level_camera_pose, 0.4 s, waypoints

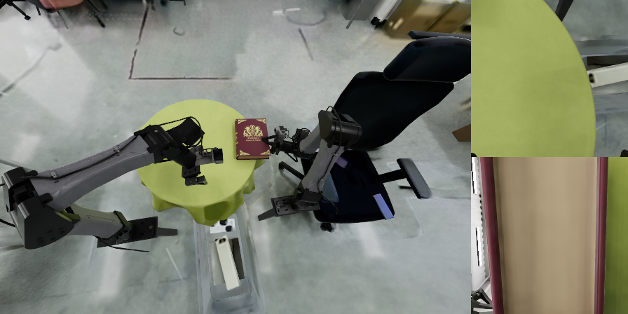R 206 727 429, -96 11 26, 11 99 -2, 46. L -69 595 213, 44 90 -6, 12 -12 -99, 92. Camera 1473, 8 90 42, 100 -8 0
R552682357404511526511599498046 L483649303544590494512488401092

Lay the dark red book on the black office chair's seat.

R554672357405513528512599495001 L470651276528596505522499403092
